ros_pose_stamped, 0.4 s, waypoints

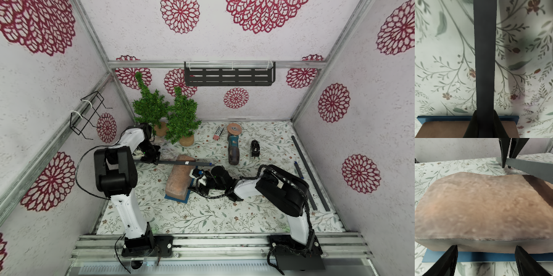R 264 133 54, 23 89 -39, 97 -25 1, 69. L 374 335 64, -4 -12 -99, 97 -24 -1, 14. Camera -56 59 795, 63 0 -77, -1 -100 0
right_pose: {position: {x: 0.2637, y: 0.1328, z: 0.0538}, orientation: {x: -0.657, y: -0.514, z: -0.438, w: 0.335}}
right_gripper: {position: 0.0691}
left_pose: {position: {x: 0.3743, y: 0.3350, z: 0.0641}, orientation: {x: 0.787, y: 0.614, z: -0.051, w: 0.034}}
left_gripper: {position: 0.0140}

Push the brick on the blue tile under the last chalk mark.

right_pose: {position: {x: 0.2613, y: 0.1472, z: 0.0508}, orientation: {x: -0.657, y: -0.515, z: -0.434, w: 0.340}}
right_gripper: {position: 0.0697}
left_pose: {position: {x: 0.3743, y: 0.3348, z: 0.0640}, orientation: {x: 0.787, y: 0.614, z: -0.051, w: 0.034}}
left_gripper: {position: 0.0000}
